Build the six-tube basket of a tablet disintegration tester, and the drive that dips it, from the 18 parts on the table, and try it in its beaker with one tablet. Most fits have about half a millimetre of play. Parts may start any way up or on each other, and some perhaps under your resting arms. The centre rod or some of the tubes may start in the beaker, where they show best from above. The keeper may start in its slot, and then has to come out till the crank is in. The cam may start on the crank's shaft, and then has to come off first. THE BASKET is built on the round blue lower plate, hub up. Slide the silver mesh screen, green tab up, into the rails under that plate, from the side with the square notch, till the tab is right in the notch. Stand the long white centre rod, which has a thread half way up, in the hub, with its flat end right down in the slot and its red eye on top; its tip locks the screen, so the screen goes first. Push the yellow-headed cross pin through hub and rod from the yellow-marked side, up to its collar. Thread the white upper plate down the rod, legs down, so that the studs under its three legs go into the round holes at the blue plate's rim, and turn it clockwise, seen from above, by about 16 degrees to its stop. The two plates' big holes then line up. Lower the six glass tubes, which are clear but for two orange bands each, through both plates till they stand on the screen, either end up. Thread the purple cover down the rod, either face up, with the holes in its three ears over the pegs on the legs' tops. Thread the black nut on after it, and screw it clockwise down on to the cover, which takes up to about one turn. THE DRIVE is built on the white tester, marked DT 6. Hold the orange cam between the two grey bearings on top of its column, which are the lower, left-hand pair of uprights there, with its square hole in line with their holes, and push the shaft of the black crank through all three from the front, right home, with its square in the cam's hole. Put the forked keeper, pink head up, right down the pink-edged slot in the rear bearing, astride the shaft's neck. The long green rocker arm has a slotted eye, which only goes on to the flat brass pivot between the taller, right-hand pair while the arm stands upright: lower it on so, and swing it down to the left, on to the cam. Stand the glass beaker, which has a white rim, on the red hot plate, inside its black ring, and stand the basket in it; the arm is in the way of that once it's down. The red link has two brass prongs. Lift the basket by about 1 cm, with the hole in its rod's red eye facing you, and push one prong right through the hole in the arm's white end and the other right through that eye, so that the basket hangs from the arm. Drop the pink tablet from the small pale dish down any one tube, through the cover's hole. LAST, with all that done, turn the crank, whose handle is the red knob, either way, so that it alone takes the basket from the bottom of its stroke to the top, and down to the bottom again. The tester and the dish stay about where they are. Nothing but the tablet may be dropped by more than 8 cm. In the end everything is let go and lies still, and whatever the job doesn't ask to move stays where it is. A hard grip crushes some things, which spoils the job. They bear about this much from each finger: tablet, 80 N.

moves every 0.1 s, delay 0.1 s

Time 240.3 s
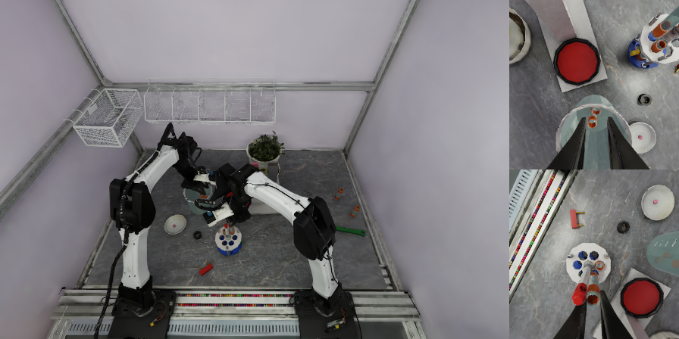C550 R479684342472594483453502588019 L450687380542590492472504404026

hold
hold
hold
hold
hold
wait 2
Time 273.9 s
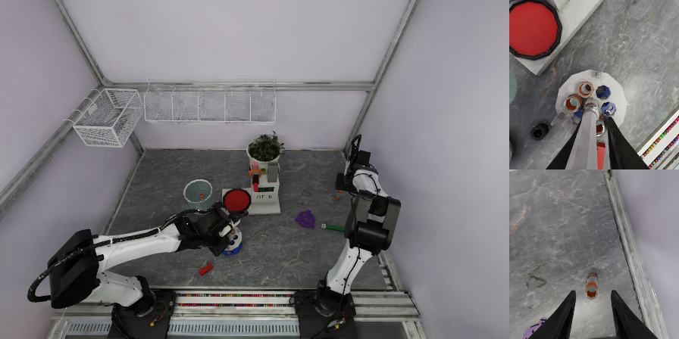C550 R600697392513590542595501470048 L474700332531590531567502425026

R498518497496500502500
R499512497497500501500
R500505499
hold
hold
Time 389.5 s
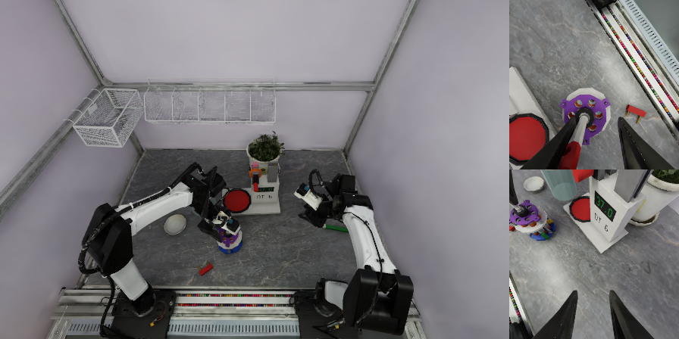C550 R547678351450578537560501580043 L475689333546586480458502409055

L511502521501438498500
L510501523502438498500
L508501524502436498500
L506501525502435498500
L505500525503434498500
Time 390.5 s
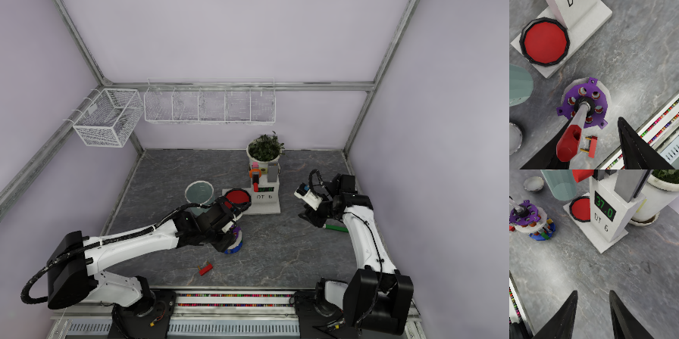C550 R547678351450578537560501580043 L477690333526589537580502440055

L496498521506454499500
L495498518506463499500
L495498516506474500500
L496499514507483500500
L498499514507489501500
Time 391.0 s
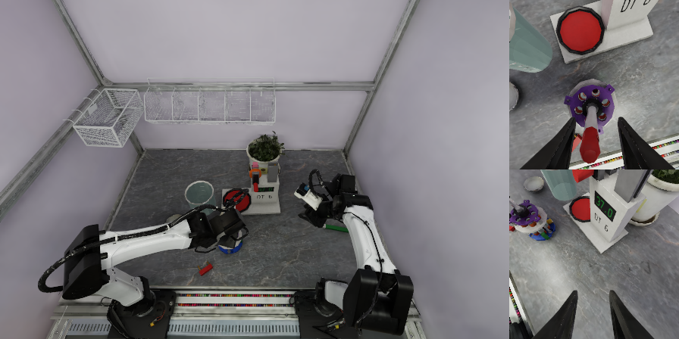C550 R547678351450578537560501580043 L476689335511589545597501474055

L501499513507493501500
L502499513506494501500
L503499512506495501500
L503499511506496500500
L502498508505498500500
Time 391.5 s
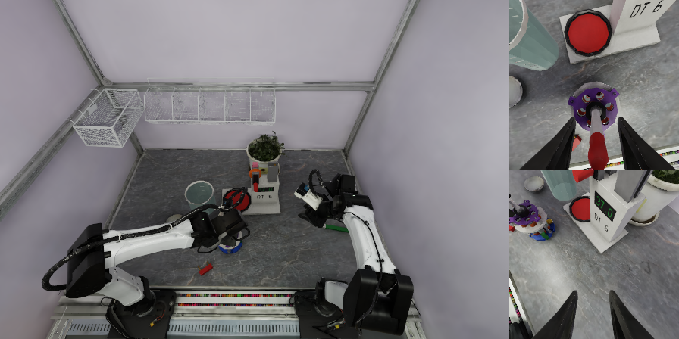C550 R547678351450578537560501580043 L476690337507588548598504479055

L502497506503499499500
L502499504
L502500502
hold
hold
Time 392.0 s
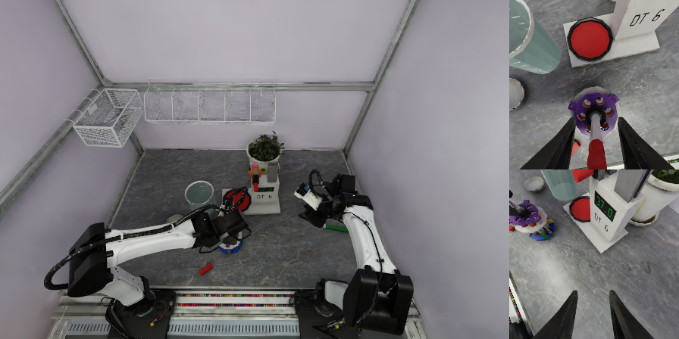C550 R547678351450578537560501580043 L476689338507586550598504481055

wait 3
L500504500
L499507501
L500511502
L498514501499502501500
L497518501499502502500
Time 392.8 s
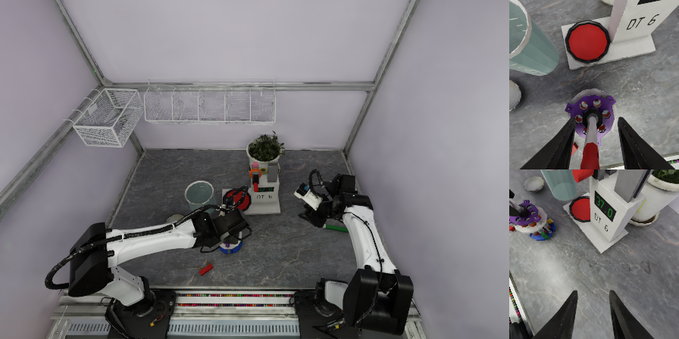C550 R547678351450578537560501580043 L478689339509585551598502480055

L495520500498503502500
L495516500498502502500
L495512499
L496509498
L496509498
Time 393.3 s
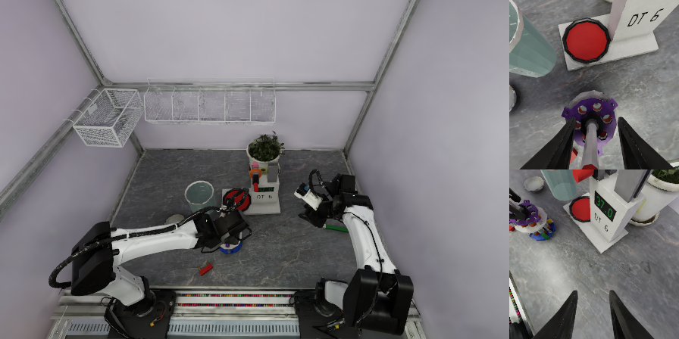C550 R547678351450578537560501580043 L478692340509585552598502479055

L495509497498501502500
L495509497498501502500
L495508497
L497505498
L498502499
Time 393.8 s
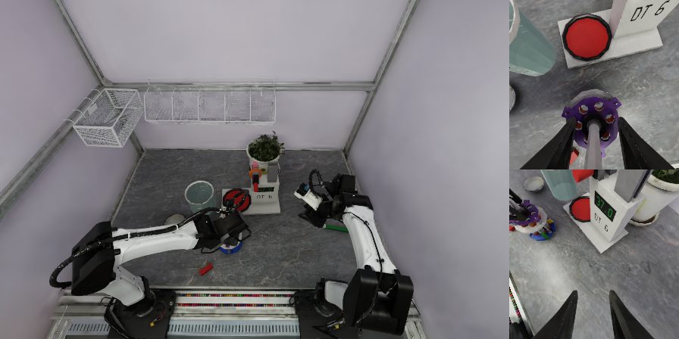C550 R547678351450578537560501580043 L477694339508586551598503478055

hold
L500501500500500500460
L500500500500500500460
L500500500500500500464
L500500500500500500470
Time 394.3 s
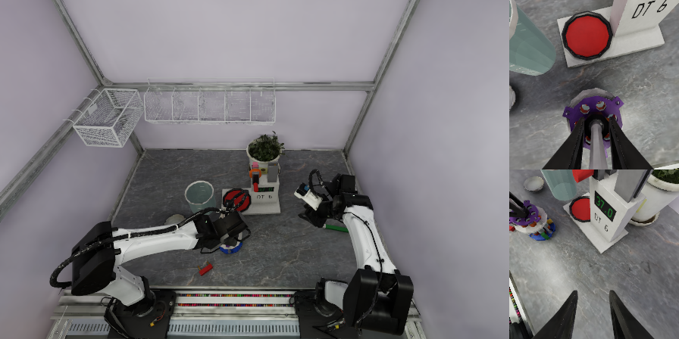C550 R547678351450578537560501580043 L477694339508586550598503478031

L500500500500500500470
L500500500500500500470
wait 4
L495507495497500503490
L490515491494501506490
L486520487492507508490
L482525484490514510490
L481526482489525510490
L482527482489534510490
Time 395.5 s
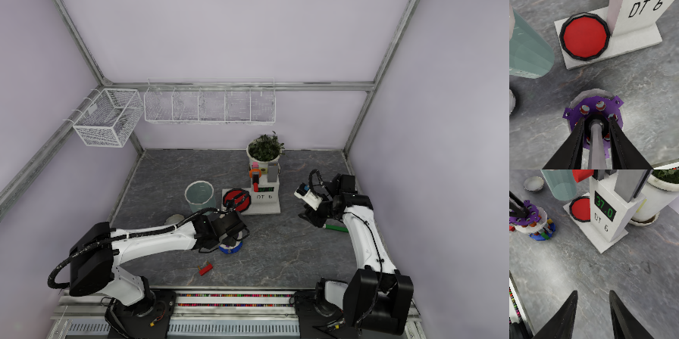C550 R547678351450578537560501580043 L477695340513586550595503469031

L481528481488541510490
L481528479488545511490
L482528479489546512490
L482528479490547512490
L482528479491547511490
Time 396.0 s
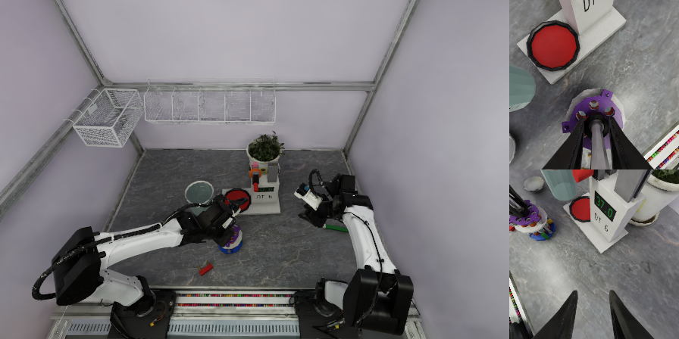C550 R547678351450578537560501580043 L477695340534586537573501432031

L482527480491546510490
L484526480492547510490
L485524480492547510490
L487523480492548509490
L489522479493549508490
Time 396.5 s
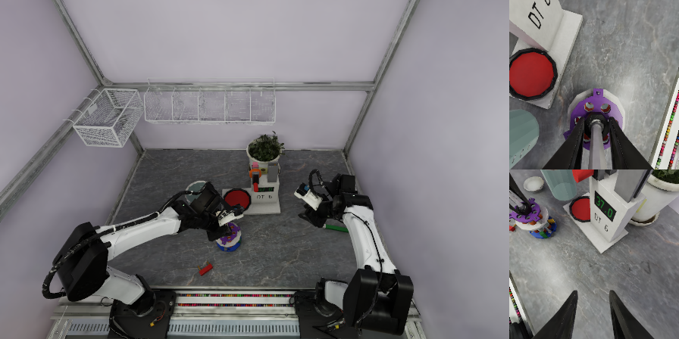C550 R547678351450578537560501580043 L476695341548586514524503403031

L490521480494549508490
L491519480495549507490
L490519481495549507490
L488518482496550507490
L487513483497545506490
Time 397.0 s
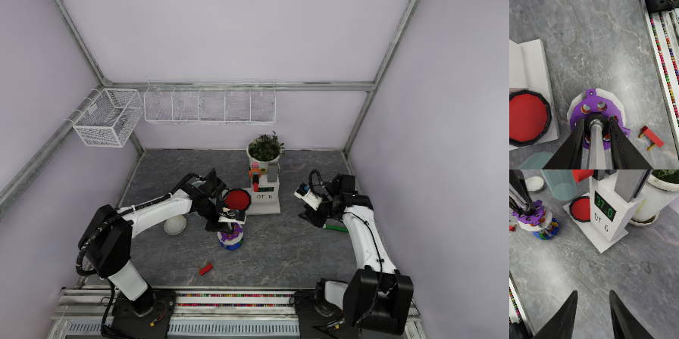C550 R547678351450578537560501580043 L480695342550586487469504405031

L488508485499541505490
L489504485500533503490
L491500488500527502490
L492500491500519502490
L493500494500512502490
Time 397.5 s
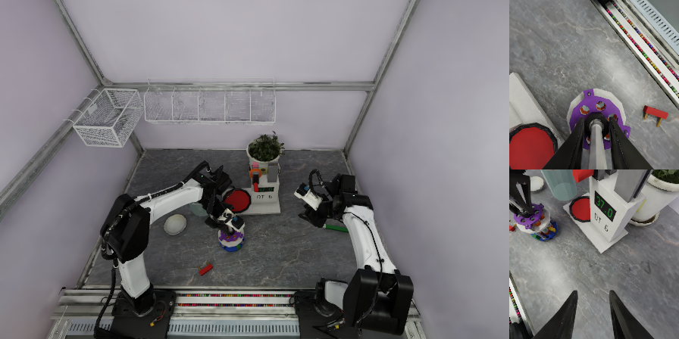C550 R547678351450578537560501580043 L479694339544585471438505421031

L494500495500507502490
L495501496500504503490
L495501497500503503490
L495501497500502503490
L496500497499502503490
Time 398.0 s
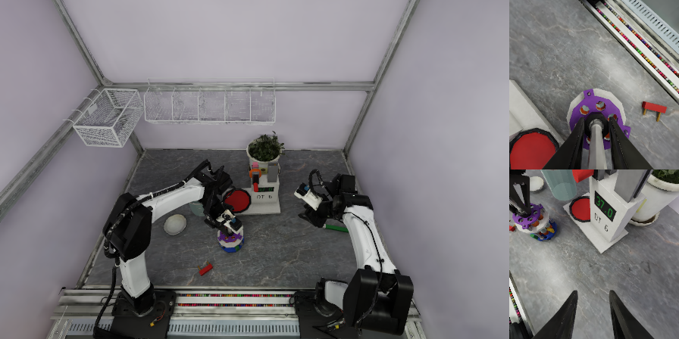C550 R547678351450578537560501580043 L479694338542585469433506426031

L496500498499501503490
L497500498
L498500498
L499500498
L499500498
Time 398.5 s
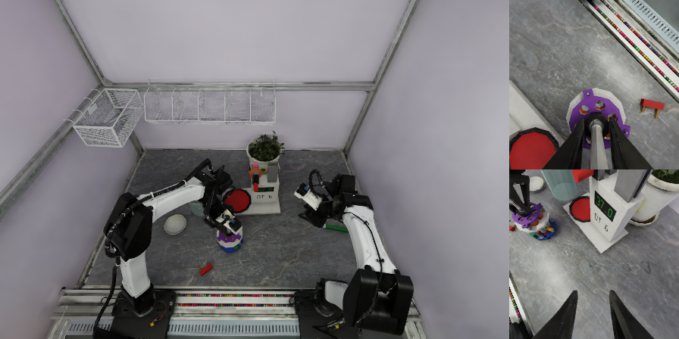C550 R547678351450578537560501580043 L478694338540586468432505427031

L500500498
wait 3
L500500499499500500525
L500500499500499500525
L500500499500500500522
L504499500
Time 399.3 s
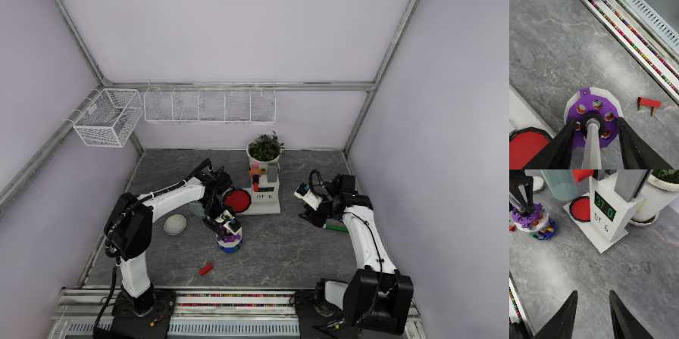C550 R547678351450578537560501580043 L477695338537587468432502427054

L504499501
L503499501
L503499502
L503499501
L503499501
L503499501
L502499500
L502499499
L501499498
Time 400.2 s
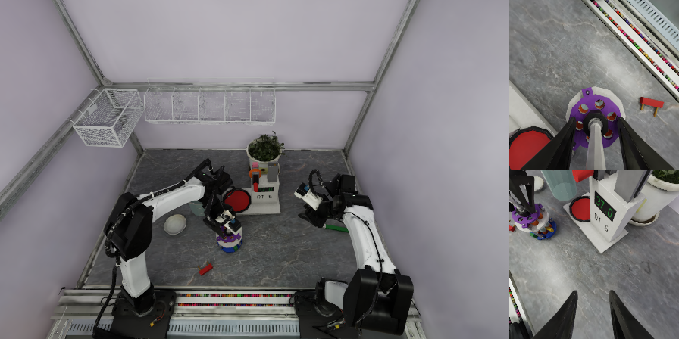C550 R547678351450578537560501580043 L477695339539587469432504427054

L501499498
L500499499
hold
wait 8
L497485501
L495472503
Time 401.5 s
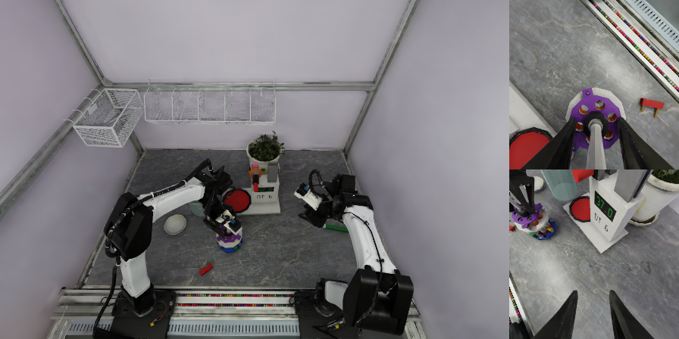C550 R547678351450578537560501580043 L477695338539586468432504427054

L493456505
L491446507
L480454513500493500475
L469464516499487501475
L454484529498475502486
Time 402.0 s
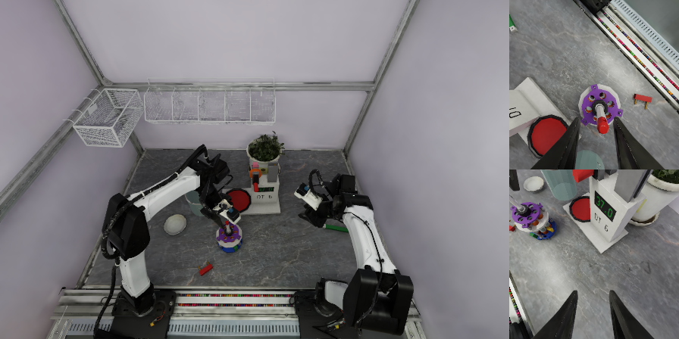C550 R547678351450578537560501580043 L474680343542586471436505424030

L445496541499466502500
L442505548500460501500
L443510550501459501500
L452509548502463500500
L459507546503467500500
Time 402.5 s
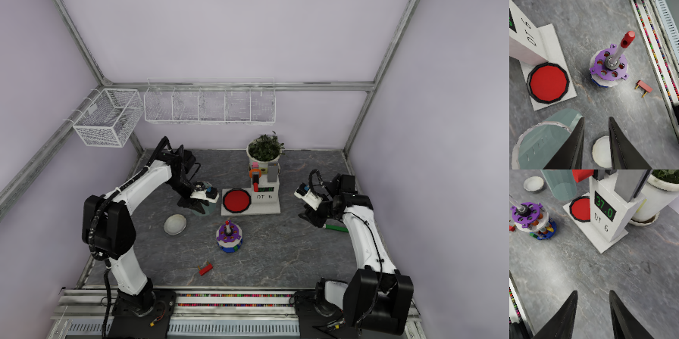C550 R547678351450578537560501580043 L451682359549586489479500402029

L469503538504474500500
L476502531504480500500
L486501520503487500500
L492500513503492500500
L496500509502496501500
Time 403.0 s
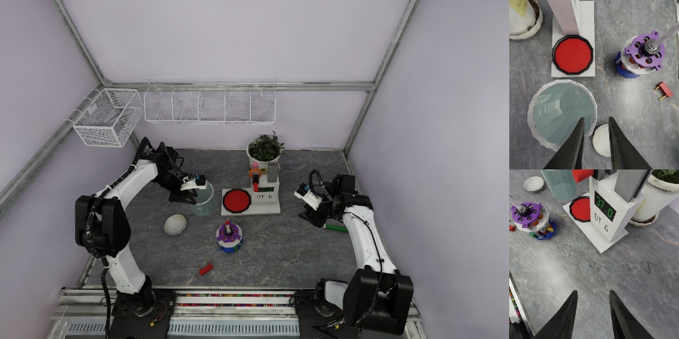C550 R547678351450578537560501580043 L443684368551586502502502400029

L496499508502497501500
L496498507503498501500
L496498507503498501500
L497498506502498501500
L497499505
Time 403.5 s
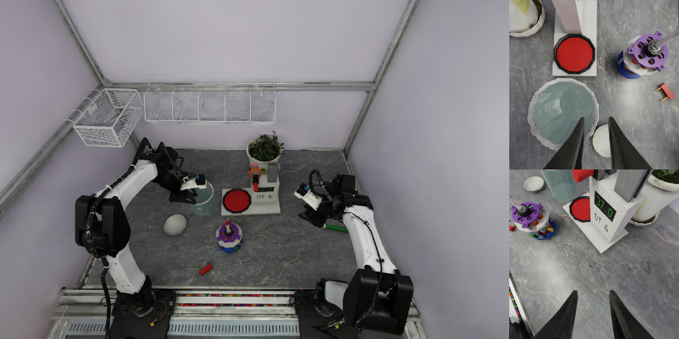C550 R547678351450578537560501580043 L442684368551586503504501400029

L498499504
L498499503
L498499502
L499499502
L499498502
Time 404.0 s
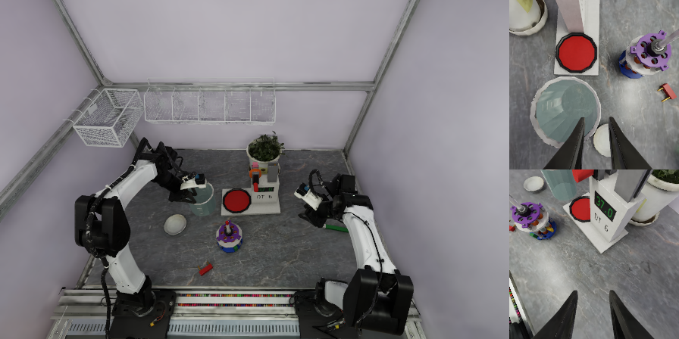C550 R547678351450578537560501580043 L442684369550586504505502400029

L500498501
hold
hold
hold
L505509497500501500500
L510518495501502499500
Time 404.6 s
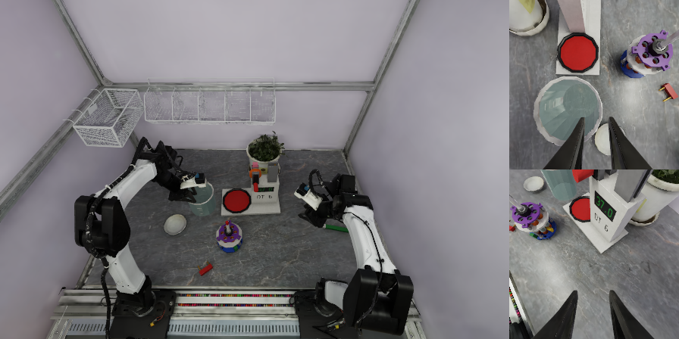C550 R547678351450578537560501580043 L442684370550586505505503400029

L511524494
L511524494
L510518498
L509516500
L506512499
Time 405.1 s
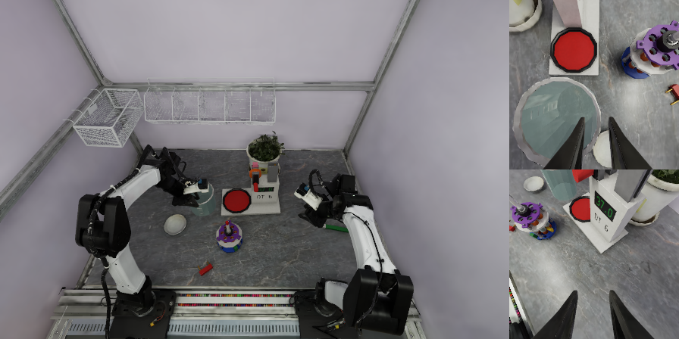C550 R547678351450578537560501580043 L443691369551586505504504400029

L505509498
L505507496
L504507495
L504507494
L503505495
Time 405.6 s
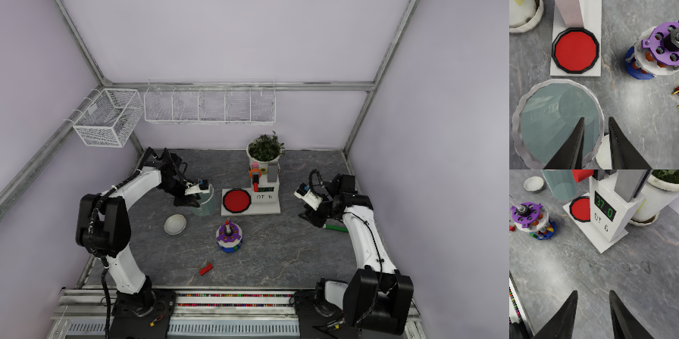C550 R547678351450578537560501580043 L444693369551586506504505400029

L502503497
L501502498
hold
L501500499500501500471
L501500500500501500471
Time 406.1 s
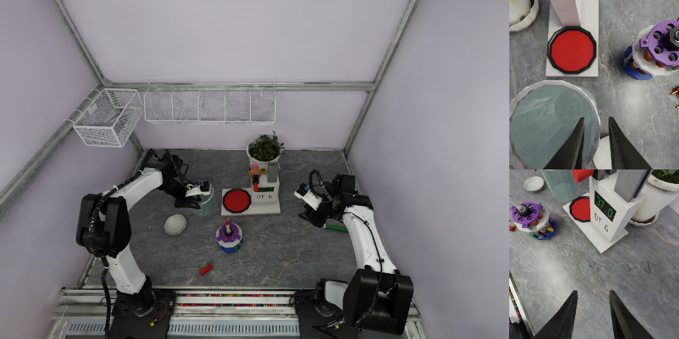C550 R547678351450578537560501580043 L445694368551586505504504400011

L500500500500501500489
L500499501500500500495
L500499501500500500495
L500499501500500500495
L500499501
L500499501
L500500501
hold
R487501496499501496500 L501486501
R474503492499501492500 L501472501
R454502486502504488500 L502458502
